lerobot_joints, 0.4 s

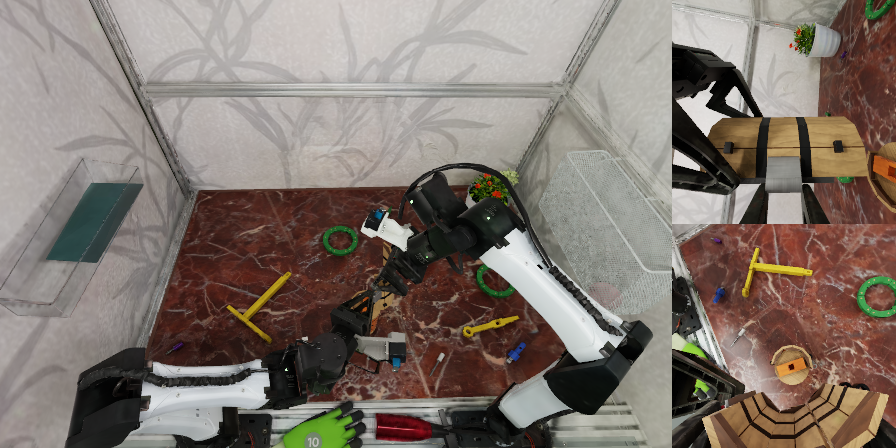R joints 36 90 101 -74 -21 -19, 248 -44 284, 14 55 -83, 89 -43 -13, 93. L joints -76 68 32 29 -44 76, 194 -9 248, 84 -54 -8, -15 -9 -98, 23. Camera -124 66 885, 63 -1 -78, -1 -100 1
{"right_j1.pos": 36.1, "right_j2.pos": 89.6, "right_j3.pos": 101.4, "right_j4.pos": -74.1, "right_j5.pos": -20.8, "right_j6.pos": -19.5, "right_grip.pos": 100, "left_j1.pos": -76.3, "left_j2.pos": 67.8, "left_j3.pos": 32.3, "left_j4.pos": 28.6, "left_j5.pos": -43.8, "left_j6.pos": 76.4, "left_grip.pos": 24}

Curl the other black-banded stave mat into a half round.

{"right_j1.pos": 36.7, "right_j2.pos": 90.1, "right_j3.pos": 102.8, "right_j4.pos": -73.3, "right_j5.pos": -20.8, "right_j6.pos": -19.0, "right_grip.pos": 100, "left_j1.pos": -76.4, "left_j2.pos": 67.9, "left_j3.pos": 32.3, "left_j4.pos": 28.1, "left_j5.pos": -45.7, "left_j6.pos": 76.1, "left_grip.pos": 0}
